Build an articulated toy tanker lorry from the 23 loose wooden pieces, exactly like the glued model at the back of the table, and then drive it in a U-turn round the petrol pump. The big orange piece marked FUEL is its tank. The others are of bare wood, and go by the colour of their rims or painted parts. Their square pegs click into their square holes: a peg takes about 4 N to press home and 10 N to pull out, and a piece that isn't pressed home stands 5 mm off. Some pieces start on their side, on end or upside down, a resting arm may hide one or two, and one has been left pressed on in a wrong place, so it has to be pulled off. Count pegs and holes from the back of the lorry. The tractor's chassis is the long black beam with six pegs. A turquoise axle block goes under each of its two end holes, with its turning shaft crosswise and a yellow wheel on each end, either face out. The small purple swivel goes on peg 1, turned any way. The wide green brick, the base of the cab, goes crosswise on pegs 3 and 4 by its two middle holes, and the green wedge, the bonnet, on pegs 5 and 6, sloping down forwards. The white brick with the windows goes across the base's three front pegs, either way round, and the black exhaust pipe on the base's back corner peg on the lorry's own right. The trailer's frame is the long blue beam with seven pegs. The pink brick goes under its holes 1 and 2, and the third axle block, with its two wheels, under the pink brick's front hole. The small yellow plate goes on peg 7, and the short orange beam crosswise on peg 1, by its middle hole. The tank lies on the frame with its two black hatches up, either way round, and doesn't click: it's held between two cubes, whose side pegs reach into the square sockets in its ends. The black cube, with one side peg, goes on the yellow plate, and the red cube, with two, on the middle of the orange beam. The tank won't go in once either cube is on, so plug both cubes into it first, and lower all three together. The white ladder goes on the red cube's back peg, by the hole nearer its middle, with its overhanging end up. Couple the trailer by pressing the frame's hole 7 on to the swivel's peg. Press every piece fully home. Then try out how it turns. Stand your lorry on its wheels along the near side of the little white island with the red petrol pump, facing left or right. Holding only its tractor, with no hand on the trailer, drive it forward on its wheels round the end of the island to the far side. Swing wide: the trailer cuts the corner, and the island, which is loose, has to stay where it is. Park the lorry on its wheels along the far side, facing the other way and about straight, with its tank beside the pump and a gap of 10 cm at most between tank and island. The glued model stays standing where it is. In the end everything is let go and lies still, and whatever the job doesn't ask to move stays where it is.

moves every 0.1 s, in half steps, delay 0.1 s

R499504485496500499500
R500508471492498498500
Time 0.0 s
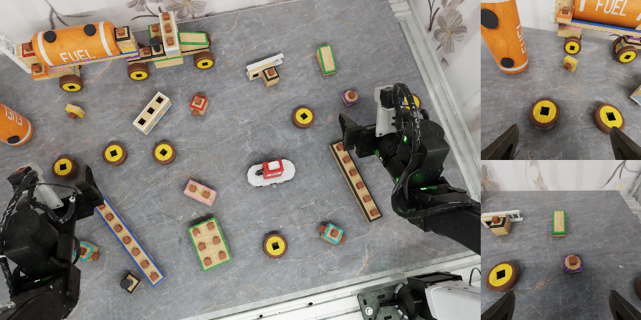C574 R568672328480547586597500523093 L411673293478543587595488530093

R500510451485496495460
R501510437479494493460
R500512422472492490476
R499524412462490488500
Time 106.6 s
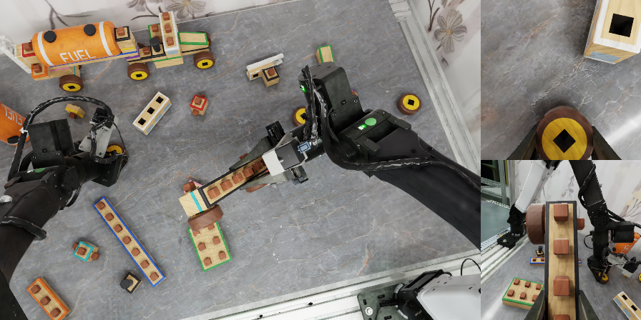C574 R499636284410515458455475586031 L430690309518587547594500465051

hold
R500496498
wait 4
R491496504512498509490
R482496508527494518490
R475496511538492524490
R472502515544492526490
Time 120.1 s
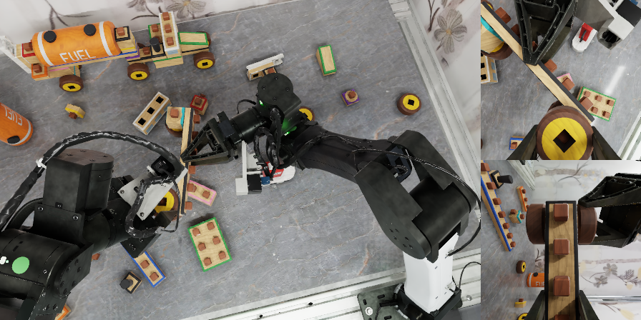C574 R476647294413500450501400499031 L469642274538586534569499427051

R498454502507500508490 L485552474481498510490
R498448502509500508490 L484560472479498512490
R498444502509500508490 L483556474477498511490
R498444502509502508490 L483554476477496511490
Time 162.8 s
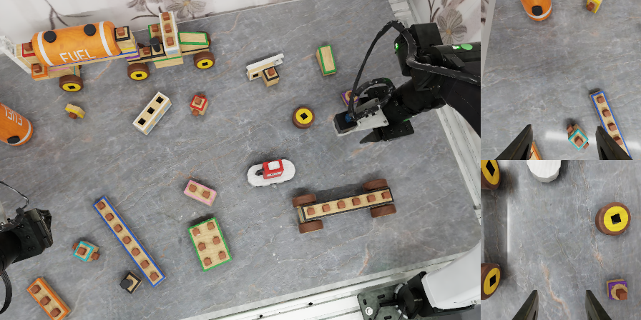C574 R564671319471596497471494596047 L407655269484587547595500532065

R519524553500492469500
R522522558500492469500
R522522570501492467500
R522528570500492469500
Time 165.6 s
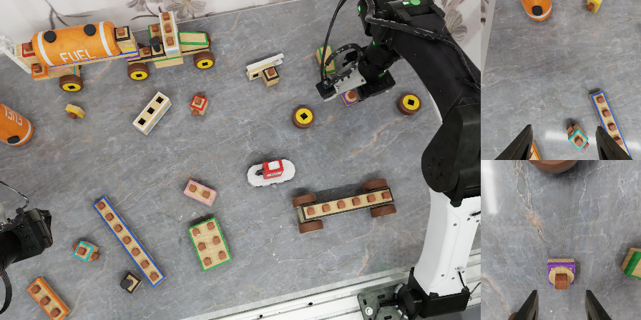C574 R569682345500600501462499592047 L407655269484587547595500532065

R500494500
R500494500
R500494500
R500496500
R500496500
R500496500
R500496500
R498510500
R498520500
R498524500
R498528500
R498528502
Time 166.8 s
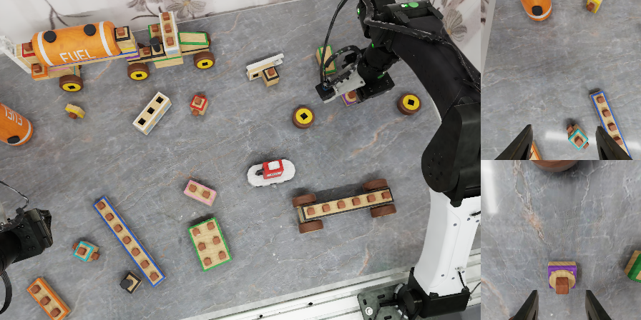C574 R569684345500600501462499592047 L407655269484587547595500532065

R496530499
R496530499
R496530499
R496530501
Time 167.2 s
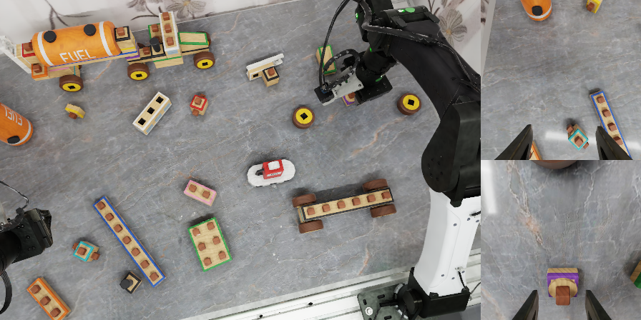C574 R569687345500600501462499592047 L407655269484587547595500532065

R496528499
R497524497
R497520497
R497518497
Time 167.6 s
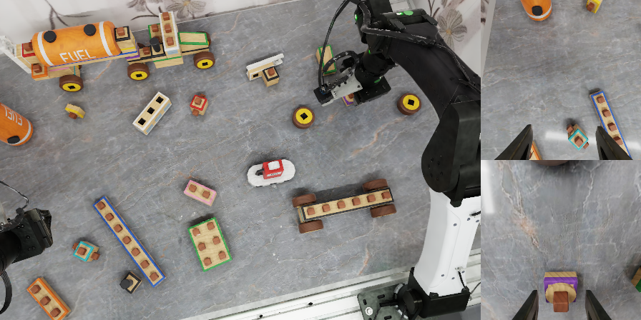C574 R569688345500600502462498592047 L407655269484587547595500532065

R497518495
R497518495
R497518495
R497514497
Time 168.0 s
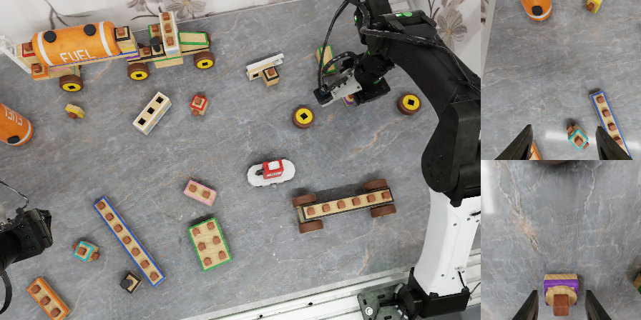C574 R569689345500600502462498592047 L407655269484587547595500532065

R497508497
hold
hold
hold
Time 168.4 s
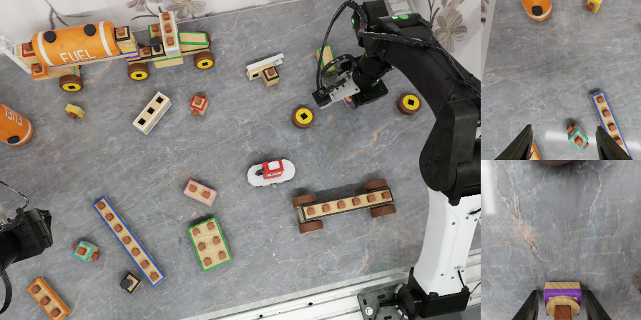C574 R568691345500600501462499592047 L407655269484587547595500532065

hold
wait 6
R500498500500500500460
R500498500500500500460
R500498500500500500471
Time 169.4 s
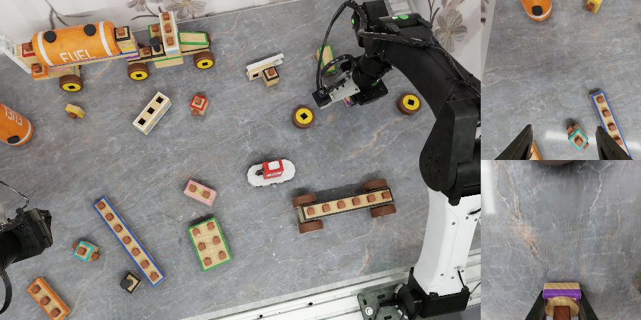C574 R568691345500600501462499592030 L407655269484587547595500532065

R500498500500500500470
R500498500500500500470
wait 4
R500480500
R498462500
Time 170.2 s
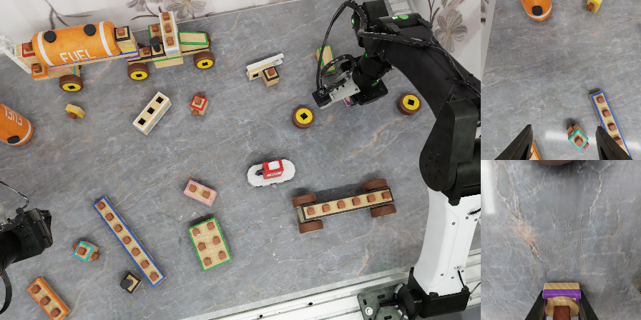C574 R568691345500600501462499592030 L407655269484587547595500532065

R489446477502502502490
R477434454502504502490
R468436430502506500490
R461438422504506501490
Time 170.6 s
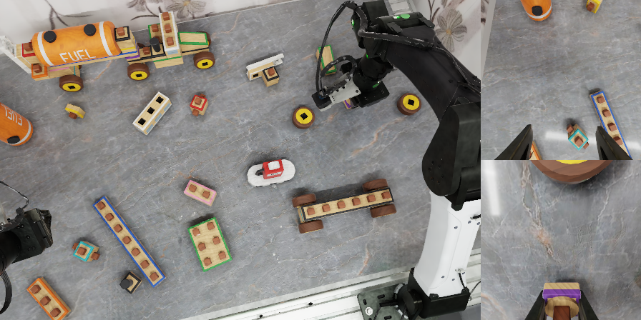C574 R567687340500600498462501593030 L407655269484587547595500532065

R461450422506508501490
R476466452508508502490
R477472456508510502490
R475472454510510502490
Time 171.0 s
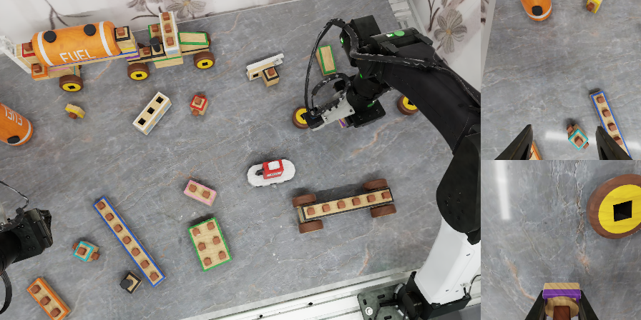C574 R561681327501600497464503593030 L407655269484587547595500532065

R467470436508510502490
R471468453510508502490
R470466457511510504490
R473470453509512504490
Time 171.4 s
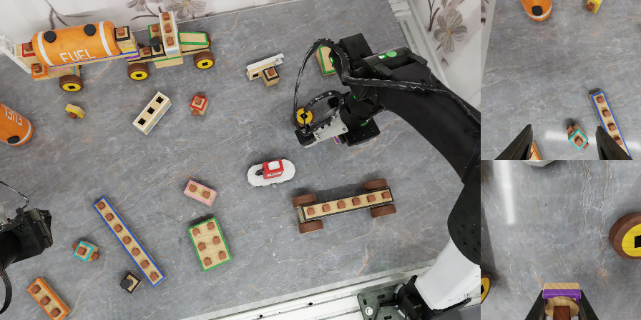C574 R556679316501600497466503594030 L407655269484587547595500532065

R469470436507512504490
R472470451507510504490
R470468451507510504490
R473470445505512503490
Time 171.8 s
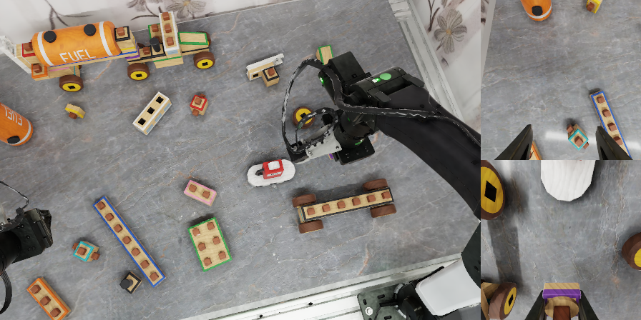C574 R551675307500600498469502595030 L407655269484587547595500532065

R468470428504512501490
R475472444504510501490
R478470442504512501490
R480472439504514501490
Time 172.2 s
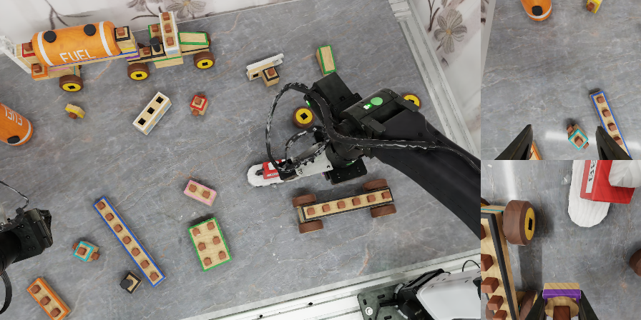C574 R546672297500600500471500596030 L407655269484587547595500532065

R477470426502512500490
R474468423502512500490
R477472434502512500490
R484480441502514500490
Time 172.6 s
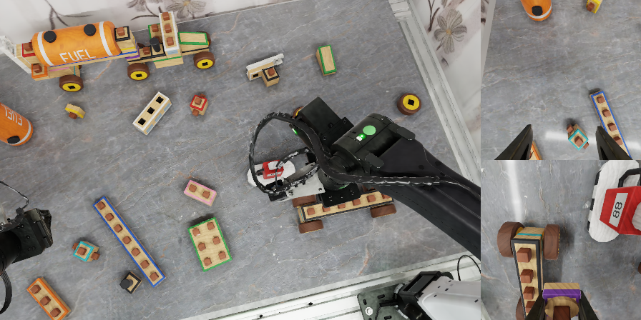C574 R541668286499600500473500596030 L407655269484587547595500532065

R494486462502512500490
R496494471502510500490
R497500477502508500490
R495504476502506500490
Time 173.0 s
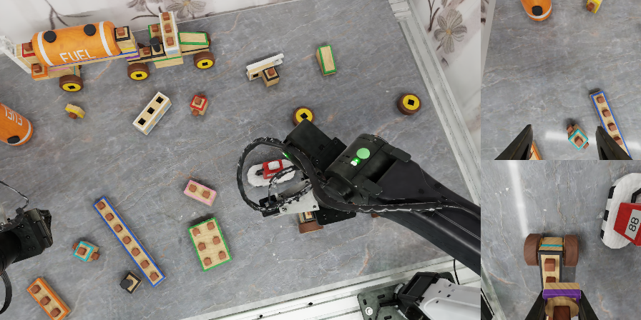C574 R538667279500600500477500597030 L407655269484587547595500532065

R492502480503506503490
R492498488505506503490
R494500499507504506490
R495504505507504506490
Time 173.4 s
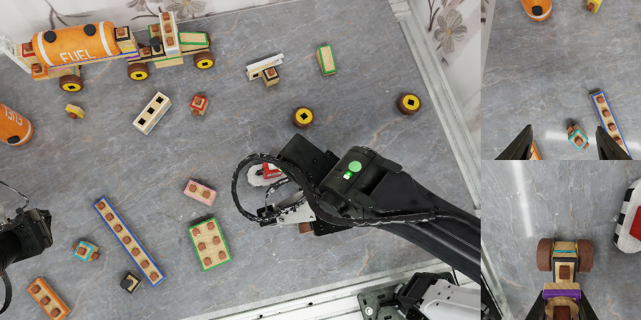C574 R538669274502600498478502598030 L407655269484587547595500532065

R496510507507502506490
R494510509507502506490
R494506509507500506490
R492500510507500506490
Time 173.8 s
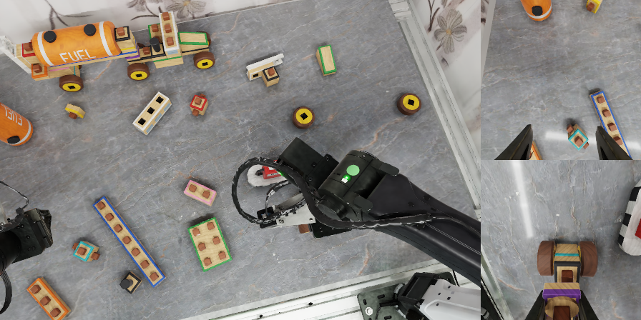C574 R538671274502600498479502598030 L407655269484587547595500532065

R494498509507500506490
R494496509505500505490
R496496507505500503490
R496496507505500503490
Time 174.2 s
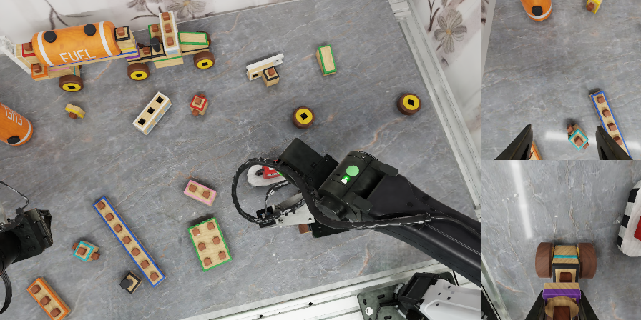C574 R538671274501600499479501598030 L407655269484587547595500532065

R496496507505500503490
R497496505
R499496504
hold
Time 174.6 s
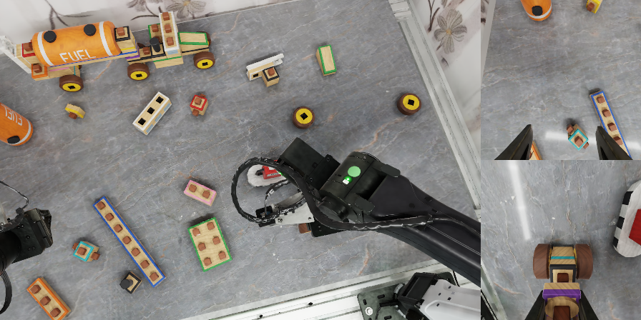C574 R537671275499600500479500598030 L407655269484587547595500532065

hold
hold
hold
hold
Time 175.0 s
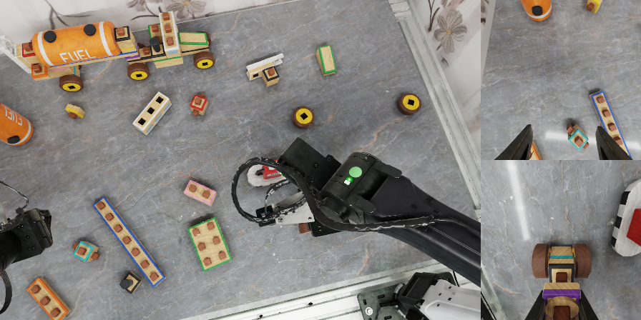C574 R537671275499600501479499598030 L407655269484587547595500532065

hold
R502506500500500502490
R502512500501502504490
R502510500
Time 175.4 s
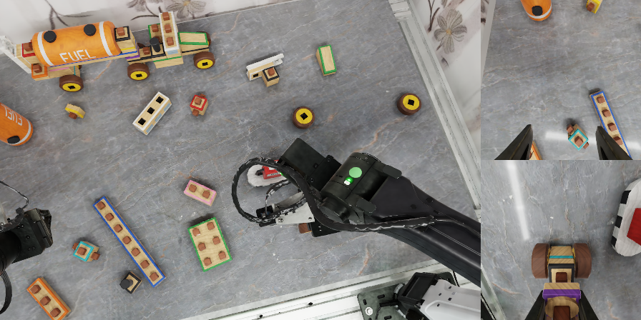C574 R537671275500600501479499598030 L407655269484587547595500532065

R499508504503502505490
R497506505503502507490
R499506506503502505490
R499502506
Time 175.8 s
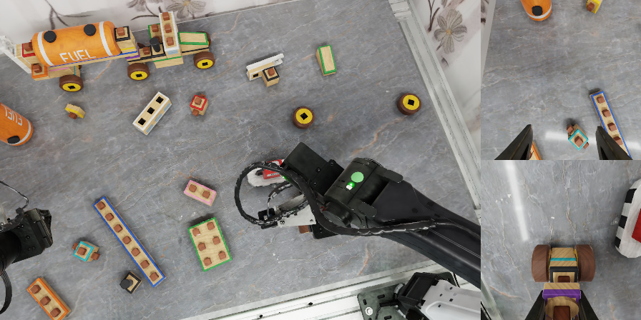C574 R538673274498600502479497598030 L407655269484587547595500532065

R497500505
R499498506
R499498504
R501498504
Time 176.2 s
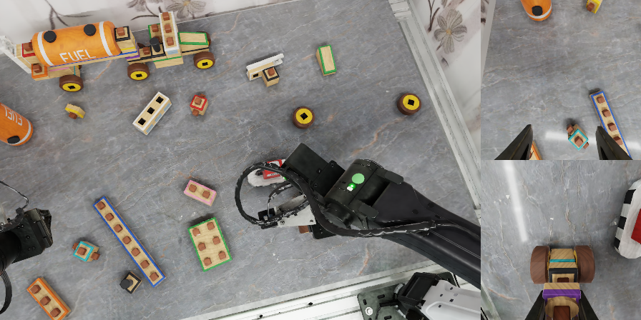C574 R538673275498600503479496598030 L407655269484587547595500532065

R501498504
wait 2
R498502502
hold
R498504502498500500490
R500506500
R500508500497500497490
R500510500
R500514500495500495490
R500516500493500494490
R500516500493500494490
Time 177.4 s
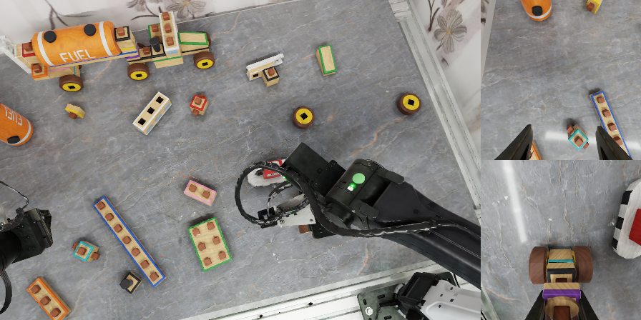C574 R537673275497600503480496598030 L407655269484587547595500532065

R498512500495500497490
R498508500
R498506500
R498506500
R498506500
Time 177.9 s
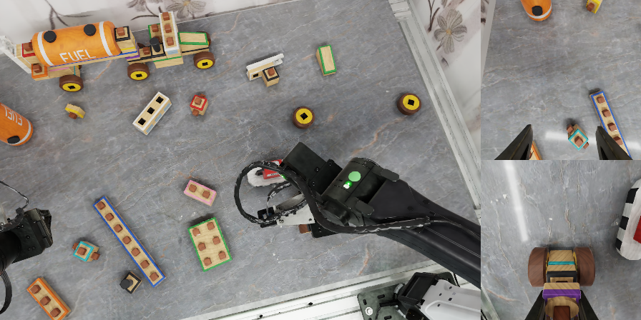C574 R538674275499600502480498598030 L407655269484587547595500532065

R496502499
hold
hold
hold
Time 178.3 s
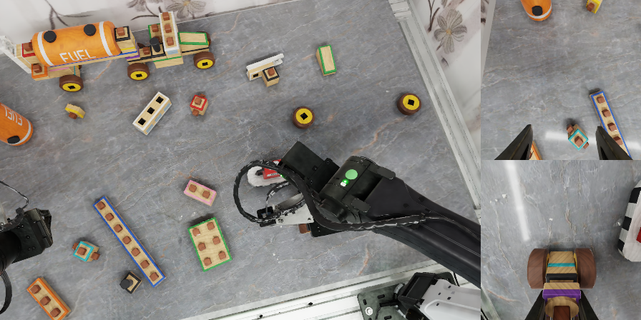C574 R538675275499600501480499598030 L407655269484587547595500532065

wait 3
R502504498
R504508499498500498490
R505514497
R507516495
R508520493
R510522494497500495490
R510522494
R510520494
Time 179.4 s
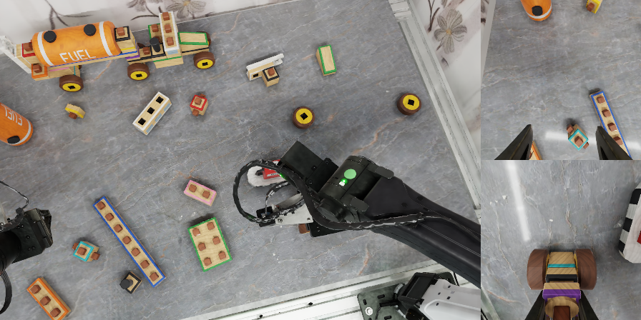C574 R537676275499600500480499598030 L407655269484587547595500532065

R507514495498500498490
R505506497500500500490
R504502499
R502498500502500500490
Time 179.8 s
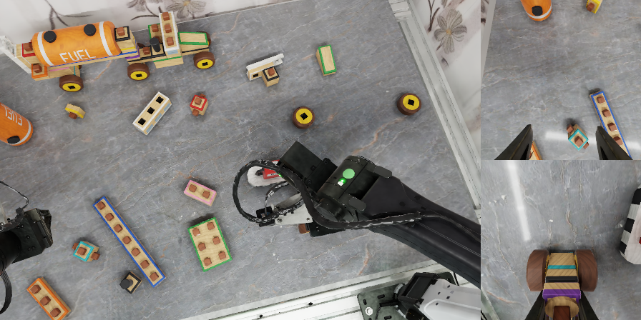C574 R537676275500600500480500598030 L407655269484587547595500532065

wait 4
R502500500502500500517
R502500500502500500517
R502500500502500500516
hold
R502496500
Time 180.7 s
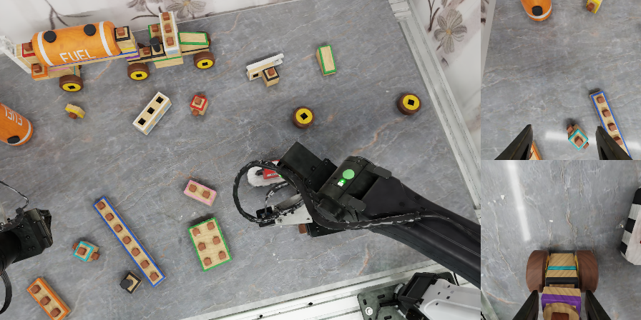C574 R538676275500600500480500598046 L407655269484587547595500532065

R502496500
R502496500
R502490500
R502484500
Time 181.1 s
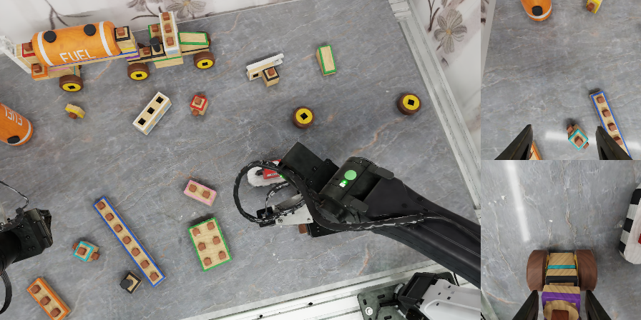C574 R537676275499600501480499598046 L407655269484587547595500532065

R502472500
R502458500
R499452504
R500452502
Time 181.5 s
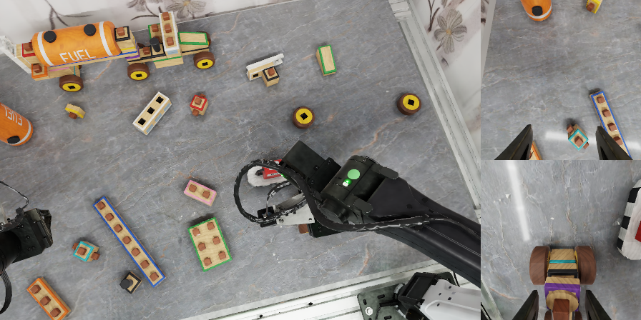C574 R538673275499600501480499598046 L407655269484587547595500532065

R502468500
R504482499
R504490499
R502490500
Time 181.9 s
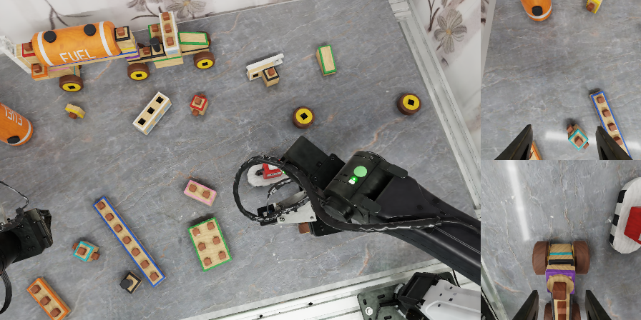C574 R538669275499600501480499598046 L407655269484587547595500532065

R500490502
R500490502
R497492503
R500496502
